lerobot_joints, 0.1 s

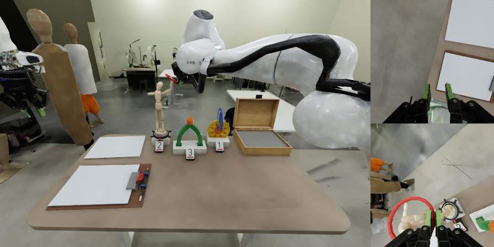R joints 27 28 11 -61 -16 128 74, 709 43 384, 60 25 -76, -35 -77 -53, 6. L joints -19 -35 29 -123 19 101 -14, 412 559 323, 17 6 -98, 32 -95 0, 26. Camera -87 5 555, 89 0 -46, 1 -100 1
{"right_j1.pos": 26.6, "right_j2.pos": 28.1, "right_j3.pos": 10.5, "right_j4.pos": -60.6, "right_j5.pos": -15.8, "right_j6.pos": 127.9, "right_j7.pos": 73.7, "right_grip.pos": 7, "left_j1.pos": -19.2, "left_j2.pos": -35.2, "left_j3.pos": 28.5, "left_j4.pos": -122.8, "left_j5.pos": 19.1, "left_j6.pos": 100.8, "left_j7.pos": -13.9, "left_grip.pos": 32}

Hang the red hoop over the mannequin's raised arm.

{"right_j1.pos": 24.8, "right_j2.pos": 25.6, "right_j3.pos": 11.2, "right_j4.pos": -68.8, "right_j5.pos": -13.6, "right_j6.pos": 134.8, "right_j7.pos": 74.5, "right_grip.pos": 0, "left_j1.pos": -19.2, "left_j2.pos": -35.2, "left_j3.pos": 28.5, "left_j4.pos": -122.8, "left_j5.pos": 19.1, "left_j6.pos": 100.8, "left_j7.pos": -13.9, "left_grip.pos": 32}
